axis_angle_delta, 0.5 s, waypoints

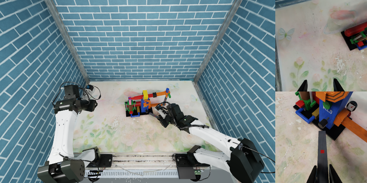R 249 -114 123, 48 47 -74, 73 -68 4, 17. L 279 322 260, 59 -15 -79, -24 -97 0, 39. Camera -123 35 861, 64 0 -77, 0 -100 -1

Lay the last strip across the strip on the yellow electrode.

right position: 1.0 -0.9 1.2; rotation: 0.20 0.08 0.98 11.3; gripper: 0.0
left position: 0.0 0.0 0.0; rotation: -0.55 0.79 -0.28 0.1; gripper: 4.0
